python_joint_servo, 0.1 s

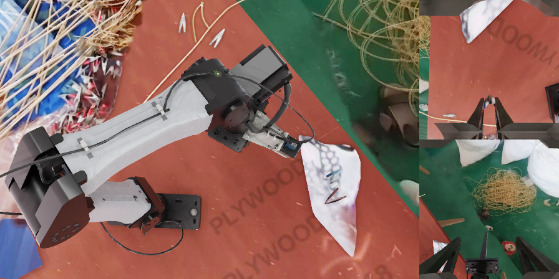R joints -14 76 99 -83 -7 -11, 276 -357 326, 51 -1 -86, -1 -100 0, 92. L joints -50 87 58 -60 0 67, 160 115 80, 1 0 -100, -88 47 -1, 19. Camera 2 -4 844, 17 23 -96, 5 -97 -23
right.servo_j([-0.240, 1.332, 1.729, -1.446, -0.114, -0.198])
right.gripper.move(0.092)
left.servo_j([-0.881, 1.523, 1.007, -1.050, -0.005, 1.171])
left.gripper.move(0.019)

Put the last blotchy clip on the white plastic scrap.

left.servo_j([-1.065, 1.709, 1.162, -1.057, -0.001, 0.979])
left.gripper.move(0.015)
